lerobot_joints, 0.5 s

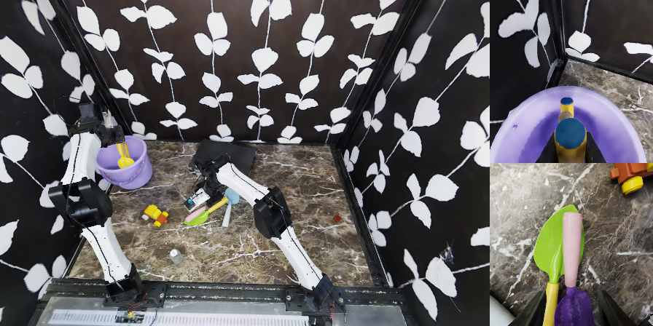R joints 46 142 133 -71 -20 -91, 324 109 74, -12 37 -92, 68 71 19, 52. L joints 18 120 123 -49 1 0, 533 484 237, 65 20 -73, 31 -95 2, 24. Camera -124 -55 875, 64 0 -77, 2 -100 2
{"right_j1.pos": 45.8, "right_j2.pos": 141.7, "right_j3.pos": 133.5, "right_j4.pos": -70.8, "right_j5.pos": -20.0, "right_j6.pos": -91.3, "right_grip.pos": 55, "left_j1.pos": 18.0, "left_j2.pos": 120.1, "left_j3.pos": 122.5, "left_j4.pos": -49.1, "left_j5.pos": 0.7, "left_j6.pos": 0.1, "left_grip.pos": 26}

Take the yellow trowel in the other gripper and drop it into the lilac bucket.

{"right_j1.pos": 45.7, "right_j2.pos": 141.7, "right_j3.pos": 133.5, "right_j4.pos": -70.8, "right_j5.pos": -20.0, "right_j6.pos": -91.3, "right_grip.pos": 54, "left_j1.pos": 18.5, "left_j2.pos": 126.2, "left_j3.pos": 119.7, "left_j4.pos": -44.6, "left_j5.pos": 0.0, "left_j6.pos": 0.2, "left_grip.pos": 0}
